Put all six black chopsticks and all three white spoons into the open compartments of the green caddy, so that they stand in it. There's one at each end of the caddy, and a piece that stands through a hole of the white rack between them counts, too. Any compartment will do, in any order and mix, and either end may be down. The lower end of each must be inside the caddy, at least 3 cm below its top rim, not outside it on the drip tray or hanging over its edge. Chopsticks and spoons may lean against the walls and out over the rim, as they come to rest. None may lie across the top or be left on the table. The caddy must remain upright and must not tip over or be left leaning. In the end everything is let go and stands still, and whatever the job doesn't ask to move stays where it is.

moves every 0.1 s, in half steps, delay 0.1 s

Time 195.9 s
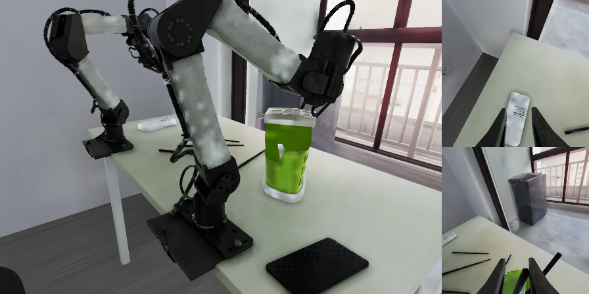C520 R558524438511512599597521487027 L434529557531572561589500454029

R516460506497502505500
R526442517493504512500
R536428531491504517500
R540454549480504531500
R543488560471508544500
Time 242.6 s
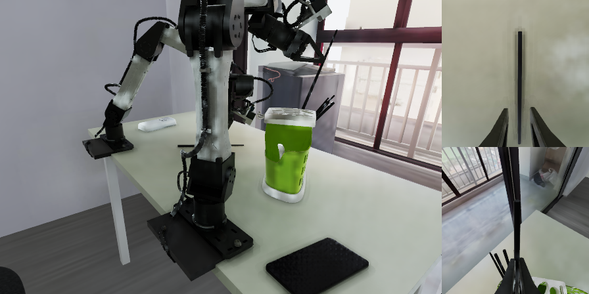C520 R563510433588547491486508401005 L499578487496600501507501400025

R469570516511502495500 L518546499
R470568513512504492500 L518546499
R474560510510504493500 L518540499
R478550509512504492500 L518530499
R481544508510504491500 L518524499
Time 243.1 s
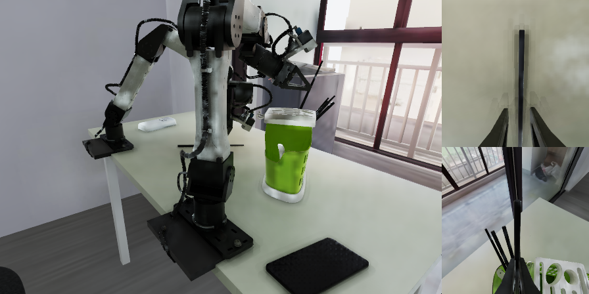C520 R558527436587548492487509401005 L499584487496600501507501400025

R485536505506504492500 L516522499
R487524504505504494500 L515520500
R492512502503504495500 L515518500
R493512498 L512518498
R493510498496502495521 L512518498501500498495
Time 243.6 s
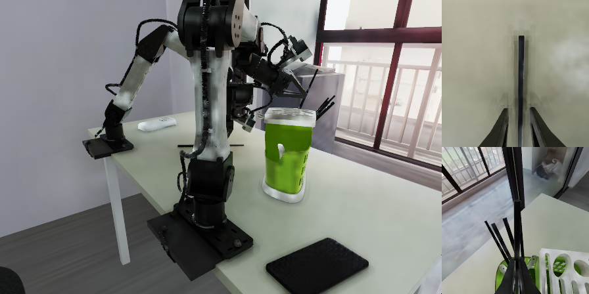C520 R556531437588547494485514402005 L500585487497600501507501400025

R493510498496500495521 L513516500501500498495
R493510498497500497513 L510514499501500498492
R493512496 L506506500501500498492
R494508495 L506504500501500498492
R497504497 L504504501502500499493
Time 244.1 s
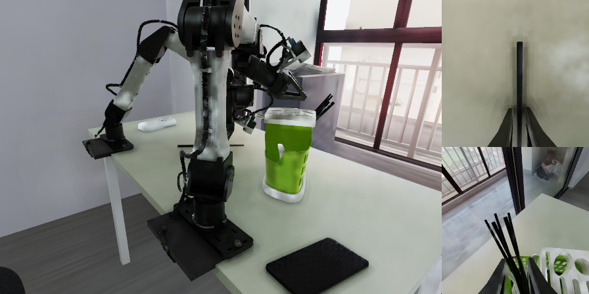C520 R556532437588546493486514402025 L501587487497600500507500400014

L502504499500500500495
L500504500500500500495
L500504500500500500495
L498504501501500502495
L498504501501500502495
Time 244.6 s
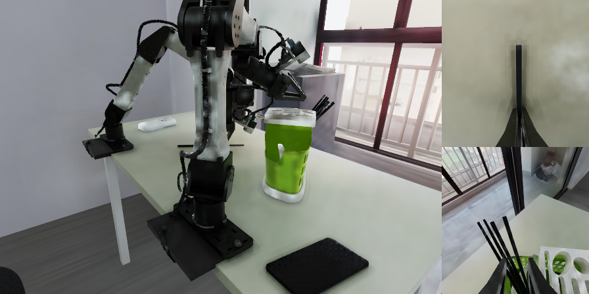C520 R556532437589545493485514402025 L501587487498600500507500400005

L498504501
L498504501501500502506
R499482498 L515482500501500496500
R499462498 L531458499500500492500
R501442498 L549434496500500485500
R501424498 L557412493499500482500
R502420491 L550398493499502482500
R502424485495498504500 L541396492499502482500
R502426479492494507500 L534398488499504484500
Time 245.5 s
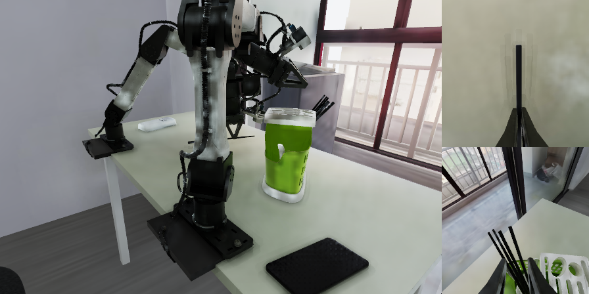C520 R556522438589545494485516402025 L512578486509600500507499400005

R502428472490492509500 L531396486499504484500
R502432466489488512500 L533392484498506480500
R504432459492486515500 L535394483499508477500
R505432448494486516500 L530398481499508477500
R504430443496484516500 L531394478499510475500
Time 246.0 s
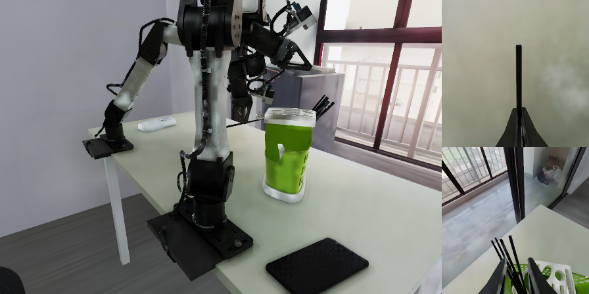C520 R557512435588547495489510401025 L521563484522598499504498400005

R504436436496482516500 L534390473498510473500
R503448432496480516500 L536390473498512471500
R504462430496480516500 L536394468499512469500
R503472432498478515500 L534400467499514469500
R503486434498478515500 L535404462498514467500
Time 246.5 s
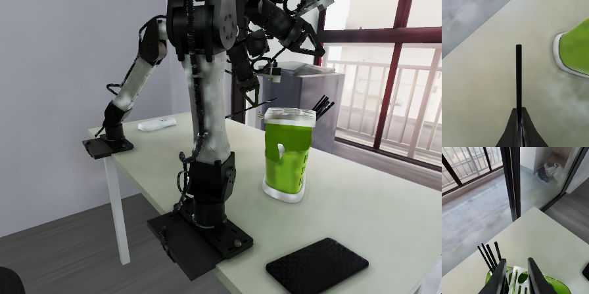C520 R560503423585553497493506400025 L528547479537593496498497400005

R503500439498476515500 L540400461497516463500
R503510447500476515500 L548396457496516459500
R505512455504474513500 L555388454497516455500
R505512461505474511500 L558386449496516451500
R506510465507472508500 L557388445495516449500
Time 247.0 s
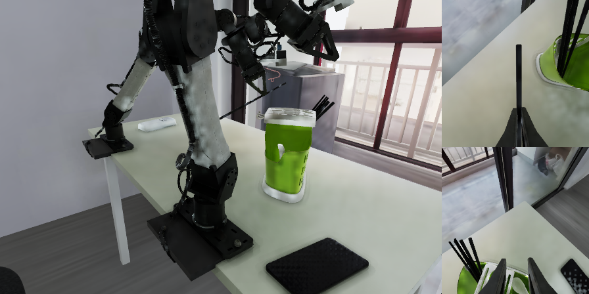C520 R562506407579561498498499400025 L535536471551586492489498401005

R505512469508472506500 L556388444495516449500
R506512471508470506500 L560382442497516447500
R507514475510470505500 L561376440495516443500
R508512479509470503500 L558376437495516441500
R509514483511468501500 L556380435493516442500
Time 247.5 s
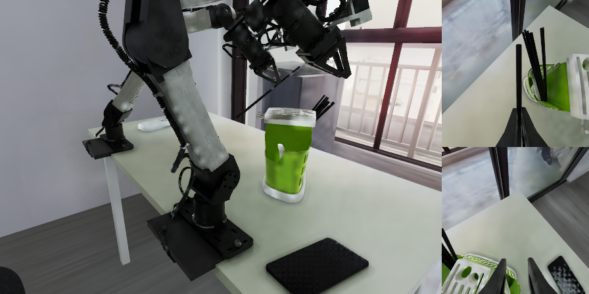C520 R564515394571570501505496400025 L544525459568572485478500402005

R508514485510468499500 L558378435492514440500
R509514487511470497500 L557382433492514440500
R510512493511470495500 L555382433490512440500
R510496505512472490500 L542392452491508448500
R511492509511476488500 L537390457491506448500
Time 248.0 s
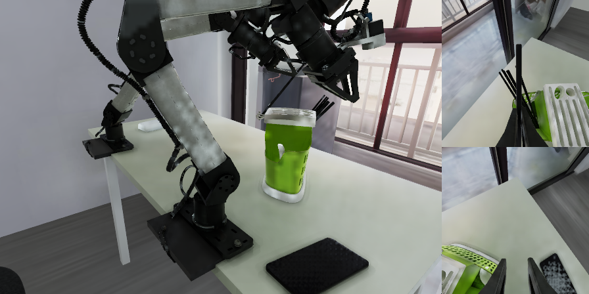C520 R565524385565576504511496401025 L552518447579557477470503405005

R512488511512478486500 L533388465491504450500
R511490507512482486500 L531396466490502453500
R511488507512484484500 L526410469492502459500
R510480512514486483500 L524414474492500461500
R510476514513486481500 L520414482491500463500
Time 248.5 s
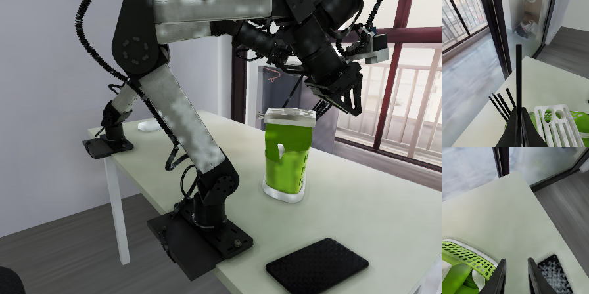C520 R565530383563578507515496401025 L557513439586543472467505406005

R511472516513488481500 L517416487492498465500
R511474516511488482500 L513422488492498467500
R511472516512488484500 L513428488493498469500
R510474514512490484500 L512432486493500471500
R510472514512490484500 L511434488493500471500
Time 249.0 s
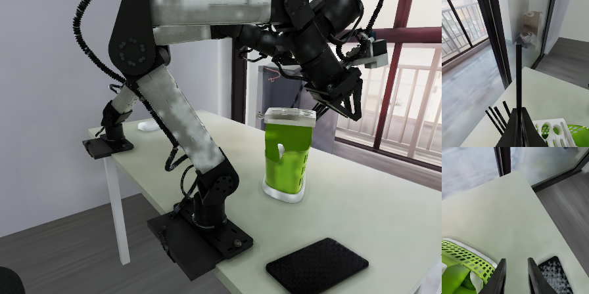C520 R565532383563577508517496401025 L560509436590534471467505406005

R508472514512490484500 L507436494494498475500
R508468514512490484500 L504434499493498477500
R509466516511490482500 L501436502494498479500
R509466516511490482500 L501438502494498481500
R509466516512490484500 L501442502494498481500
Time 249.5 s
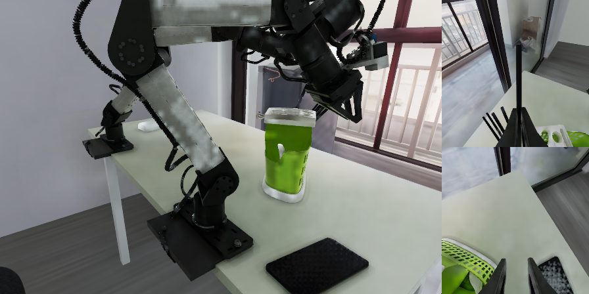C520 R565532382563577508517497402025 L561508434591530470467506406005

R508468514511492486500 L499442502495498483500
R505480511508494491500 L499446502495498483500
R505488509505496494500 L497454503496498487500
R502492506 L495462504497500490500
R501494502 L492470502
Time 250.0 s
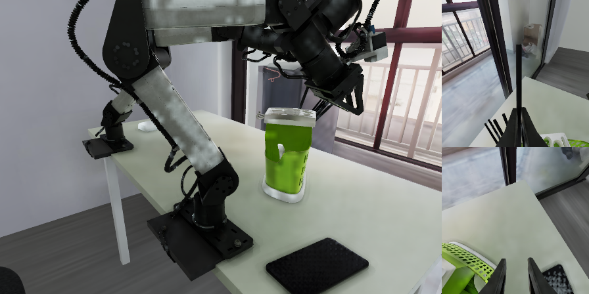C520 R566529384568572514521500402025 L562505434593524471469506405005

L492476502
L492478502
L492478502
L492478502
L492478502
L492480502
L492480502
L492482502
L496490501
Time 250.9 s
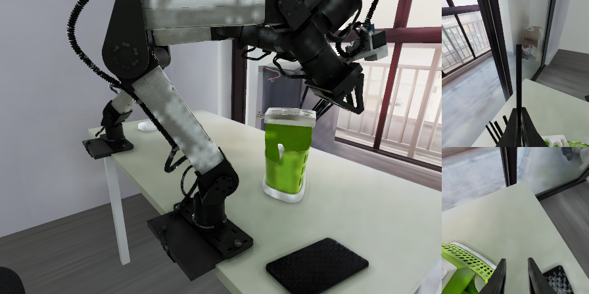C520 R566529384568572515521500402025 L562502434593522471469506405005

hold
L502508499
L502510499
L502510499
L502510499
L502510499
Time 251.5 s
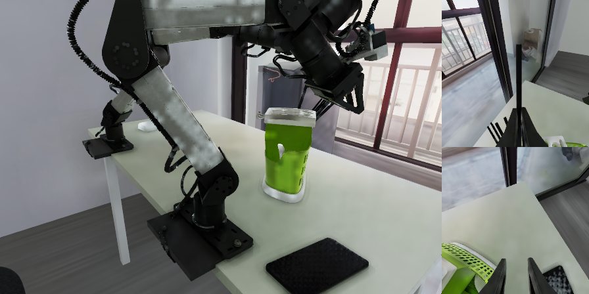C520 R567528384568572515521500402025 L561500435593521471469506405005

L502508499
L502508499
L502508499
L502508499
L497528503
L490550507
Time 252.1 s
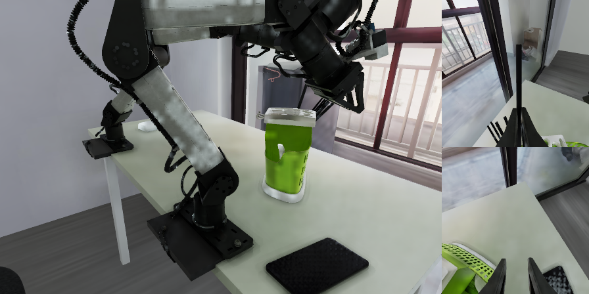C520 R567528384568571515521500402025 L561501435593522471469506405005

L483574511
L479568515498500494500
L479548515496500487500
L479534515494500481500
L477528515494500481500
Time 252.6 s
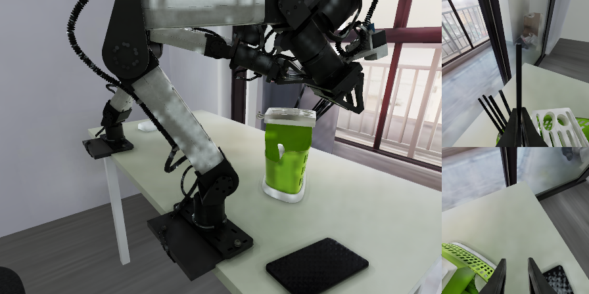C520 R566528384568572515521500402025 L556522436591531472468507405005

L481518514492500481500
L484512511492500481500
L487510512493500483500
L489500512493500485500
L493490511494500487500
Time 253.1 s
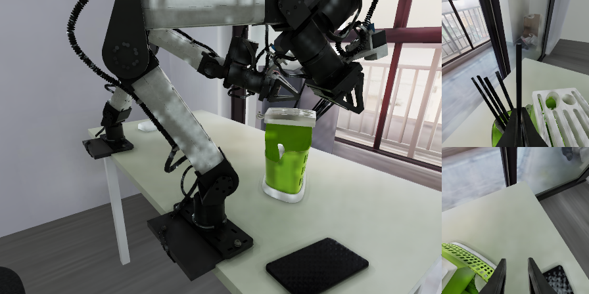C520 R566528384568572515521500402025 L552533438591528471468507405005

L494480508496500487500
L496478507497500489500
L495482510497500490521
L497484509498500492521
L495488510496500495513
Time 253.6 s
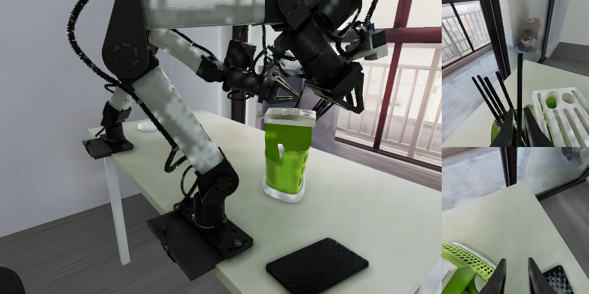C520 R566528384568572515521500402025 L552533438592525471468507405019

L494490508
L496492507
L500494506
L478490517
L454486528
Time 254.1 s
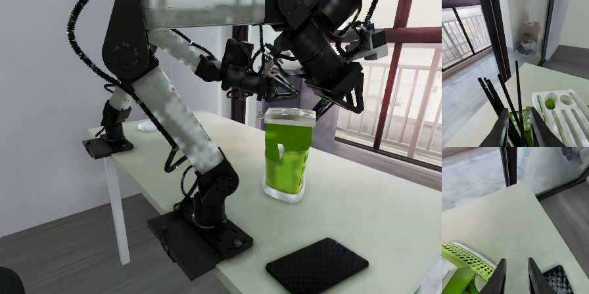C520 R566528384568572515521500402025 L551531439593522471468507405025

L435478542499496502500
L434466545498494501500
L436470551497490503500
L439484554496486507500
L462504541497488509500
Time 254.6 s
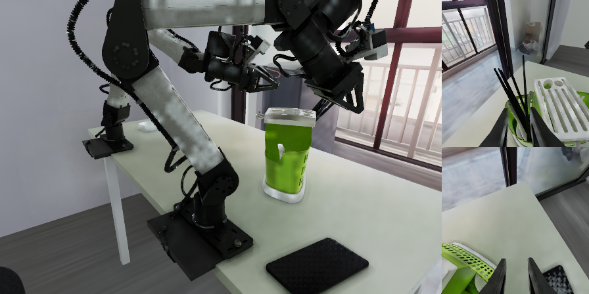C520 R566528384568572515521500402025 L538525447594522472470507405025

L468516541496484516500
L471528542498482520500
L466534546499480523500
L474530537499482519500
L479528534499482517500
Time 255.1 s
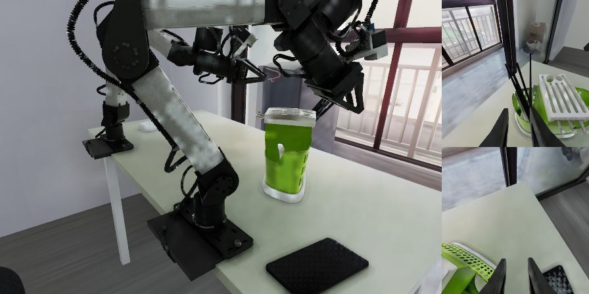C520 R566528384568572515521500402025 L530521453595523477475504403025

L482534530499484519500
L482538530500484521500
L482534530499484519500
L484532530499486517500
L485534527501486516500
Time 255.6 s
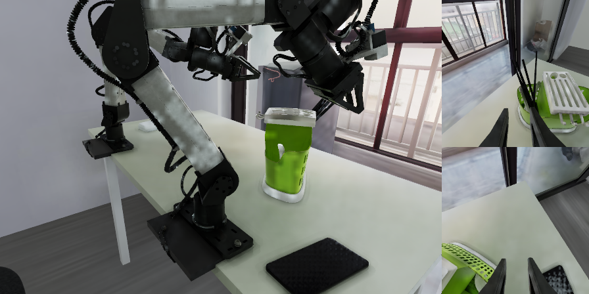C520 R566528384568572515521500402025 L527520457595525481480502402025

L487534527501486516500
L487534525501486516500
L490534522500488515500
L493532519500490515500
L496532516500492515500
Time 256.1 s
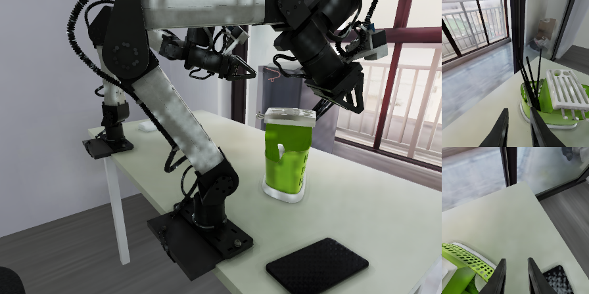C520 R566528384568572515521500402025 L524520459595527484483502401025

L498532513502492514500
L499530511502492512500
L498528509501492510500
L498524507501494510500
L499520504500496508500
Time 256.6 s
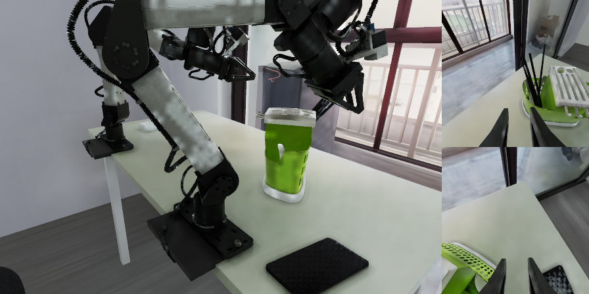C520 R566528384568572515521500402025 L524522461594530487486501401025

L501514502
L502508499
L503504497
L503502497
L503500497
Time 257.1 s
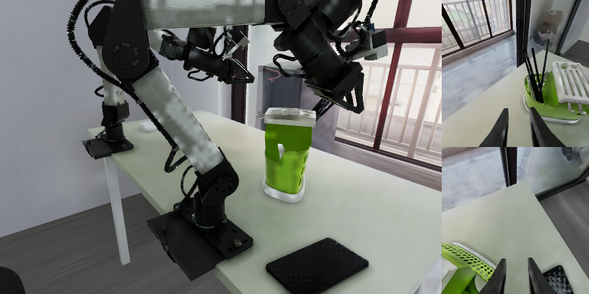C520 R566528384568572515521500402025 L524524461594533488487501401025

L503500497
L503500497
L503500497
L503500497
L503500497
L503500497
L503500497
L503500497
L503498497
L503496497
L501494498
L502494499
L502494499
L502494499
L499496498
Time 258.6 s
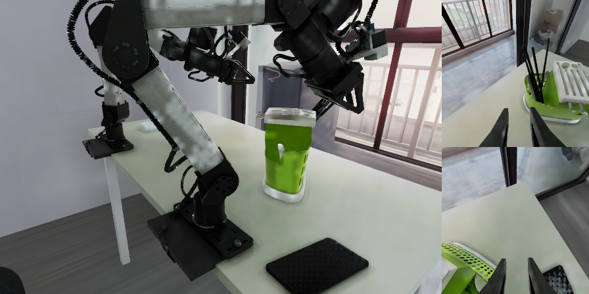C520 R566528384568572515521500402025 L524524461593534488487501401025

hold
hold
hold
hold
hold
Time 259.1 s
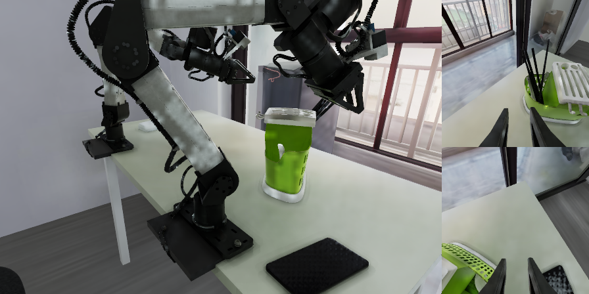C520 R566528384568572515521500402025 L524524461594533488487501401025

done
